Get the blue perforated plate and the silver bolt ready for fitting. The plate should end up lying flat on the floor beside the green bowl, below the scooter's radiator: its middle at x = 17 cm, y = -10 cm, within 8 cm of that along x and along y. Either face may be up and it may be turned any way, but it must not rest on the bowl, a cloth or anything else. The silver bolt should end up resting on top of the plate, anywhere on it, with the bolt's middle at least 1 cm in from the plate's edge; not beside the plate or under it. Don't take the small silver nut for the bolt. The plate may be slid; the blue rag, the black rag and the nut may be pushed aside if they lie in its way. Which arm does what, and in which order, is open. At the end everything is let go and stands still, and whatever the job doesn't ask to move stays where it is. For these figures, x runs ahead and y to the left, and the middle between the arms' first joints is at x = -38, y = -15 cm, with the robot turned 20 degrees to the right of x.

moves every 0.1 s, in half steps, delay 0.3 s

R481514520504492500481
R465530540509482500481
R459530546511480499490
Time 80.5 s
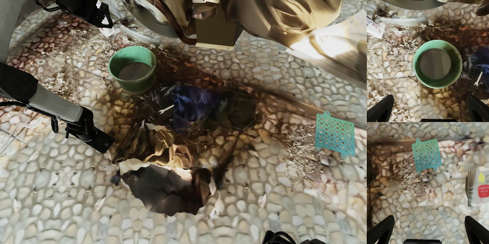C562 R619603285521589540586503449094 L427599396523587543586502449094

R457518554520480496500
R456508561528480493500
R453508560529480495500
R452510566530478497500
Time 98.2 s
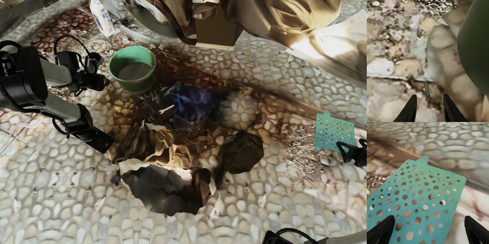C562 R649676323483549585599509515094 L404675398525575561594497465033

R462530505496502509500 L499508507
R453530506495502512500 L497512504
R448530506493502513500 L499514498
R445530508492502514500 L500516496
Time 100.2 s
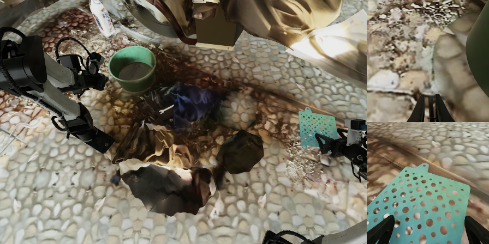C562 R631677333477544587597504523094 L403676403525568569593502464013

R432526489483502514500 L501470481490498499495
R433526487481502515500 L498452485493498499495
R433526487481502515500 L497436490497500499495
R434526484480502513500 L494422501504502500508
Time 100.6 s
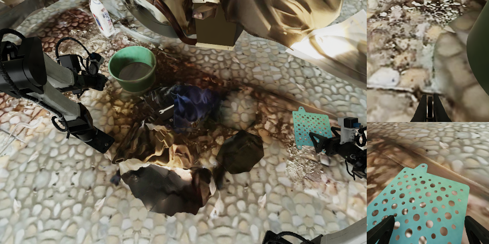C562 R626677335475545586597504526094 L403676401524570567594502465009

R434526484480500513500 L494432510507502501500
R435526481480500513500 L495450512507502501500
R435526481482500512500 L499464514509504500500
R434526480482502512500 L498462522512504500500
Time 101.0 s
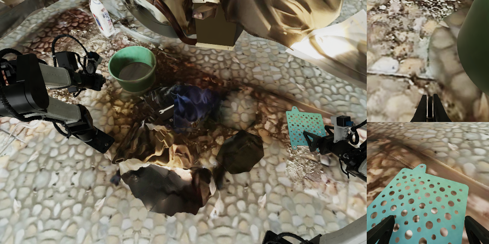C562 R620677336473545585596504528094 L403672397523574563594499467009

R434526480482502512500 L496456530517504502500
R436526479480502513500 L497454531517506502500
R437526478480502513500 L496456530517504502500
R439526477479502512500 L501468522514504501500
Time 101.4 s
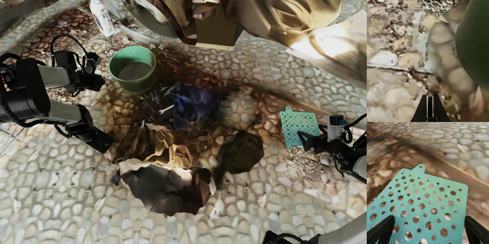C562 R615677337471545584595504531094 L403672394523577560594497467009

R447526475481502511500 L503484510508504498500
R451526474481502511500 L505494504
R453526473482504512500 L502496503
R450526473481504511500 L502498503
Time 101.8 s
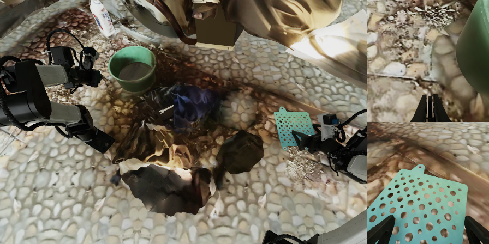C562 R609676337469546583594505533094 L402667398523573564594500466009

R450526473482502512500 L500498504
R453526473482504512500 L499498503
R455526472482504512500 L497498504
R458526473482504512500 L497498504
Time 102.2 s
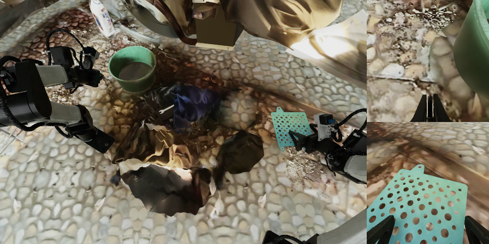C562 R607677337468546583594504534094 L403667398525572565594499465009

R462526473479504512500 L499498503
R467526473479506512500 L499500503
R469526474479506512500
R469526474479506512500
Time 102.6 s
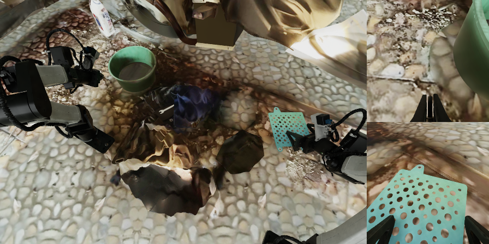C562 R604677337467545583594504535094 L403666398525572565594499465009

R468526472480506513500
R474526473482504512500
R479526475483504511500
R480526477483504511500 L499504498
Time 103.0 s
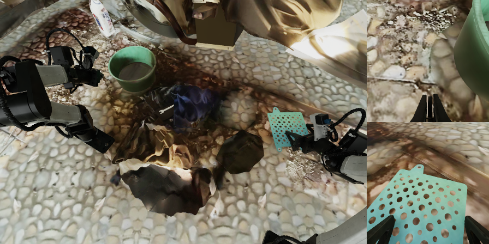C562 R603676337468546583594504534094 L402666398524571566594500465009

R483526477483504511500
R484526479484504509500
R484526479484504509500
R484526479484504509500
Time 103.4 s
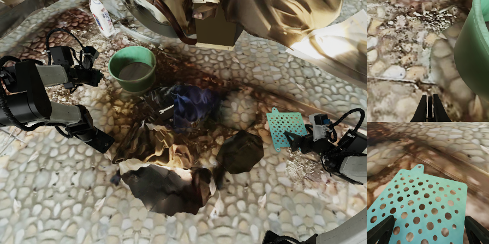C562 R603676337467546582594506534094 L402666398524571566594500465009

R484526479484504509500
R484526479485504510500
R494508485488502507500
R506490490490500503500
R508486477491492500500
R512482468494484497500
R514482460498478492500
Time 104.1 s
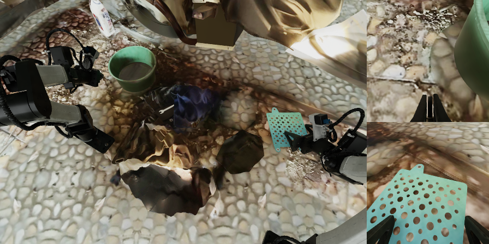C562 R602676336467547582594506534094 L402666398524572565594500465009

R515480457501476490500
R512480473504482491500
R511482475507482492500
R512482480507484492500
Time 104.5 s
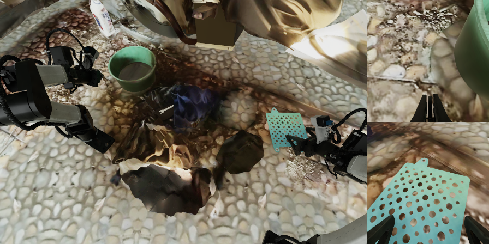C562 R603676332462551577592509539094 L402666398524572565594500465009

R513482479508484493500
R512482484508488493500
R513484486508488493500
R514484488508490493500
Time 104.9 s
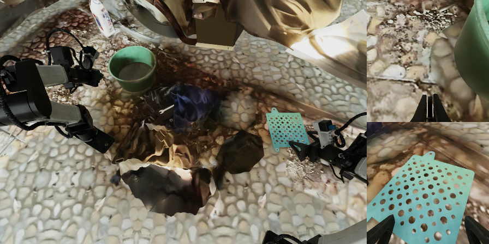C562 R603676327457552574588508546094 L402666398524572565594500465009

R516484487508490493500
R517486486508490493500
R517484489508492493500
R514484497508494493500
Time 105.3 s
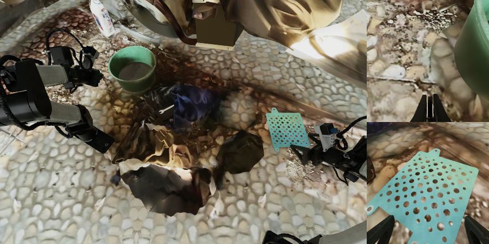C562 R603676324453552572586507551094 L402666398524572565594500465009

R514484501508496493500
R514484504508496493500
R515484506508498493500
R515484506508498493500
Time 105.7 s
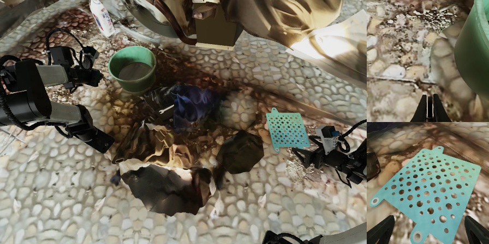C562 R604676322451552570584507553094 L402666398524572565594500465009

R516484507508500493500
R514484508508500493500
R510484510508498493500
R509486511508498493500
